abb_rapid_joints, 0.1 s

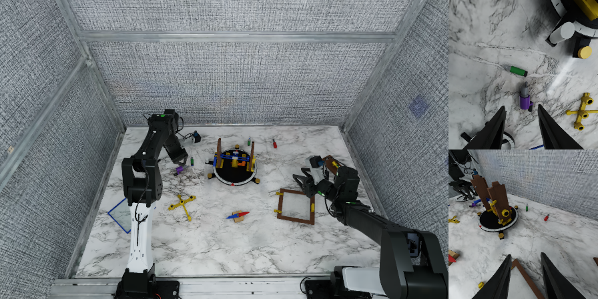R joints -3 78 29 23 -35 -15, 367 -228 140, 77 53 -36, 57 -82 0, 43. L joints -4 141 131 -76 9 56, 493 242 67, 7 -16 -98, -87 -50 1, 49. Camera -119 60 885, 63 0 -78, -1 -100 0
T_ROB_R: MoveAbsJ [-3.1,78.0,29.4,22.6,-35.0,-15.4], vmax, fine, tool0;
T_ROB_R: g_MoveTo 43.2;
T_ROB_L: MoveAbsJ [-3.8,141.0,131.4,-75.8,8.7,55.7], vmax, fine, tool0;
T_ROB_L: g_MoveTo 49.4;

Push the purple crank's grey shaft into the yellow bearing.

T_ROB_R: MoveAbsJ [-3.2,78.2,29.7,22.2,-35.0,-15.7], vmax, fine, tool0;
T_ROB_R: g_MoveTo 44.2;
T_ROB_L: MoveAbsJ [-4.2,140.0,128.8,-73.4,8.5,54.8], vmax, fine, tool0;
T_ROB_L: g_MoveTo 50.2;
